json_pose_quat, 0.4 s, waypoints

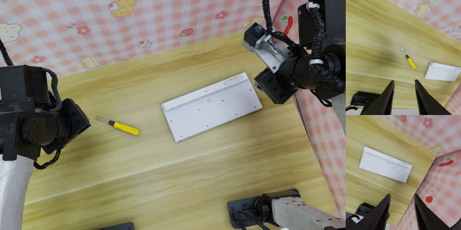R 302 -241 231, 31 7 -95, 52 -84 11, 48. L 289 194 186, 23 -9 -97, 43 -88 18, 41. Camera 141 0 758, 22 -4 -98, -19 -98 0
{"right": {"position": [0.302, -0.241, 0.231], "rotation": [0.011, 0.947, 0.279, 0.162], "gripper": 0.048}, "left": {"position": [0.289, 0.194, 0.186], "rotation": [0.072, 0.965, 0.231, 0.100], "gripper": 0.041}}

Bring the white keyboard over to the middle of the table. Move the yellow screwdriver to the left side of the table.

{"right": {"position": [0.330, -0.199, 0.158], "rotation": [-0.019, 0.848, 0.517, 0.115], "gripper": 0.047}, "left": {"position": [0.300, 0.135, 0.077], "rotation": [0.022, 0.894, 0.448, 0.010], "gripper": 0.040}}
